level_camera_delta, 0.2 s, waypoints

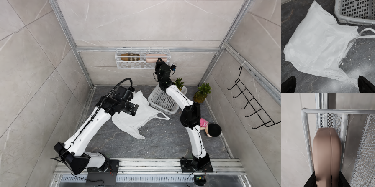R 148 513 768, -1 -13 99, 1 99 13, 31. L -67 609 407, 24 83 51, 90 0 -43, 92. Camera 897, 0 76 65, 100 -1 0

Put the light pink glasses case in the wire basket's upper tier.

R500499500501501500548 L500500500500500500501
